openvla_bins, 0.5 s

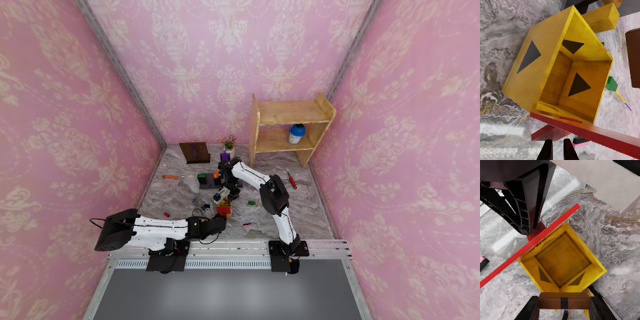R -75 224 825, -26 86 45, -78 -46 43, 43. L -88 326 806, 41 5 91, 67 -69 -27, 11. Camera 898, 0 -62 -79

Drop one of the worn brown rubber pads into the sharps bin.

128 135 137 127 127 127 106 128 128 128 128 128 128 28
